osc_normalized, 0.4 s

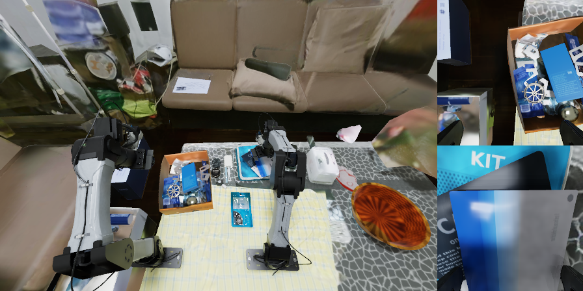R 467 -253 64, 17 4 -98, 26 -97 0, 92. L 274 274 308, 46 1 -89, -1 -100 -1, 92. Camera -89 -45 838, 64 4 -77, 2 -100 -3

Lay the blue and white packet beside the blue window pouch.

[-0.009, -0.005, -0.050, 0.002, 0.025, -0.003, -1.00, 0.000, 0.000, 0.000, 0.000, 0.000, 0.000, -1.00]
